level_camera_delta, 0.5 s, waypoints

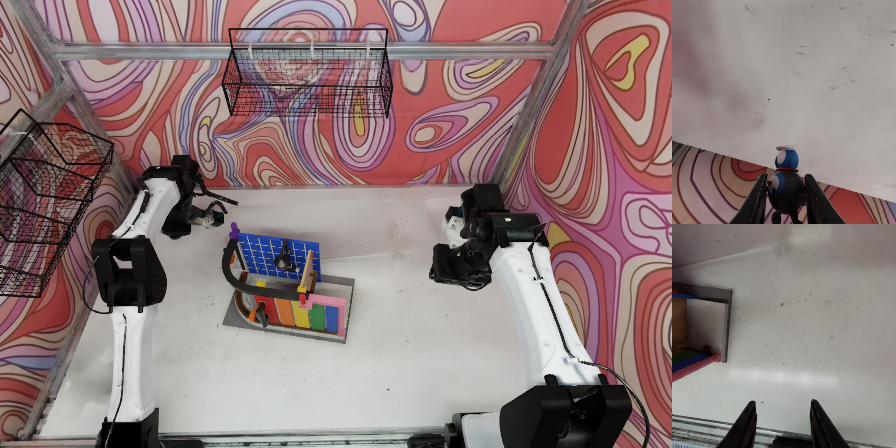R 213 652 403, -18 94 29, 98 19 -1, 35. L -434 795 631, -41 91 12, 19 21 -96, 25. Camera 872, 0 77 64, 100 0 0

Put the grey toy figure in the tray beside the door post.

R500500500500500500501 L520484473516454474495
